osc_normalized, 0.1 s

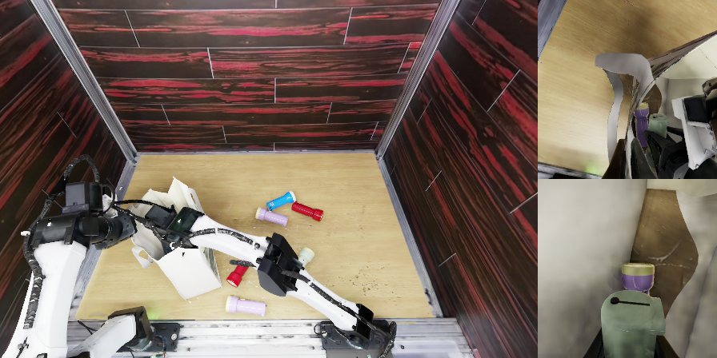R 231 224 105, 17 33 -93, 48 -85 -21, 35. L 233 325 234, 48 -3 -88, 36 -90 23, 4. Camera -119 -59 886, 63 0 -78, -1 -100 -1

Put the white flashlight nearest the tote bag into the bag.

[0.001, 0.004, 0.005, 0.002, -0.004, 0.002, 1.00, 0.000, 0.000, 0.000, 0.000, 0.000, 0.000, 1.00]
